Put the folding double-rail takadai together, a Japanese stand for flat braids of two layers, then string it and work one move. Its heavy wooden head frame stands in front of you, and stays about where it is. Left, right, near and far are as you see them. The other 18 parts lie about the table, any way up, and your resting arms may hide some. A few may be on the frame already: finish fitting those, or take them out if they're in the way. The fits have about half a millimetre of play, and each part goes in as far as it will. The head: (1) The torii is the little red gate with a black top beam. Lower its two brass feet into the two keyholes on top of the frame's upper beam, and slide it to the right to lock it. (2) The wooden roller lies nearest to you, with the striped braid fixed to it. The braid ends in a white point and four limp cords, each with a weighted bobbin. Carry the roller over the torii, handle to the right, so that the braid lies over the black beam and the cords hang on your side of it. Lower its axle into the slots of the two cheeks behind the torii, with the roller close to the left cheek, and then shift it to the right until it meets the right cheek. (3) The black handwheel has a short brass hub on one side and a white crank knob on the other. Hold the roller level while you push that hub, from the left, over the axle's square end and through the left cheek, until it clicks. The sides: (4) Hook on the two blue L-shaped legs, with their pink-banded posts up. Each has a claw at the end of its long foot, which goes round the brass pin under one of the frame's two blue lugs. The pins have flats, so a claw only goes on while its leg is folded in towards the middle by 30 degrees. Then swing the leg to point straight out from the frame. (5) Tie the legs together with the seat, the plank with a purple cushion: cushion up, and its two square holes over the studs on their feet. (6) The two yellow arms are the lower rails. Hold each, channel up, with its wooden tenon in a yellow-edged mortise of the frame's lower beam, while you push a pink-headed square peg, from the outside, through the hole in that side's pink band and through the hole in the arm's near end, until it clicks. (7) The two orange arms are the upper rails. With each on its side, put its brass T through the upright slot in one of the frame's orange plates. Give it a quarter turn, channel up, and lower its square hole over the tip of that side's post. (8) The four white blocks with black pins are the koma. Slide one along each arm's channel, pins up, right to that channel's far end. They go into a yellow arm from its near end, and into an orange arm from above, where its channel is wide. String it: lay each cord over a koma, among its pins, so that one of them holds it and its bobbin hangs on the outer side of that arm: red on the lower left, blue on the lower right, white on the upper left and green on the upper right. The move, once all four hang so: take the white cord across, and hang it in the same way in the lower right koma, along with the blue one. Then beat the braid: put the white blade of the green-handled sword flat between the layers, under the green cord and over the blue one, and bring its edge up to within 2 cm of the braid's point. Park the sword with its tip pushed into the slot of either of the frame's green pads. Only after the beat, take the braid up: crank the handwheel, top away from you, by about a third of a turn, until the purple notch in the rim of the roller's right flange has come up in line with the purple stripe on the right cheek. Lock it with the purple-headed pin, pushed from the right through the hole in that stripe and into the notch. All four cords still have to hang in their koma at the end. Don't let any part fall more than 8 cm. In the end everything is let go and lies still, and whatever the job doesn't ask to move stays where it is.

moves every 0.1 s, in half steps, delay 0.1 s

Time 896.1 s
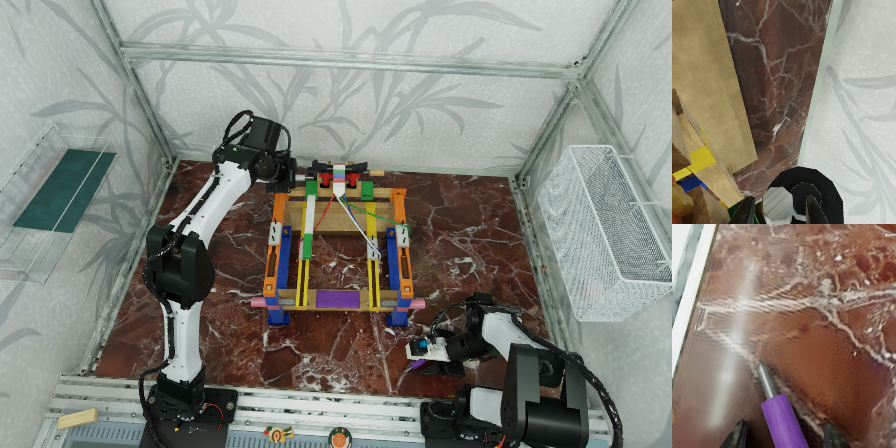C555 R549740318438578496494500600042 L476694423539577551499445584028

R503504506 L494504500
R503504506 L494504500
R503504506 L494502500
R503504506 L494504500
R503504506 L494504500
R503504506 L494502500
R503504506 L494504500
R503504506 L494502500
R503504506506498497500 L494504500
R503504506 L494504500
R503504506 L494504500
R504504507 L494504500
R504504507 L494504500
R504504507 L496502501
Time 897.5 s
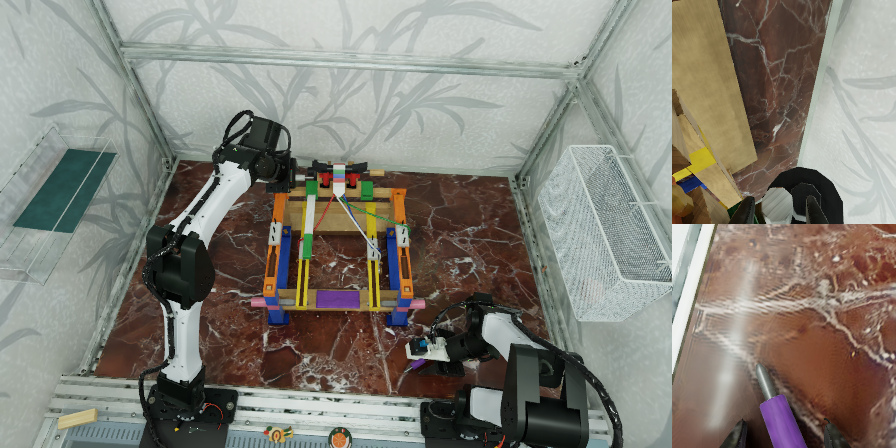C555 R549740318438578496494500600042 L475694424538577551499445584028

R503504506 L497502500
R503504506
R503504506
R504500507 L499502499
R504498507 L499504496
R504498507506500497495 L499504496499502501495
R503498506504498499495 L499504496499502501495
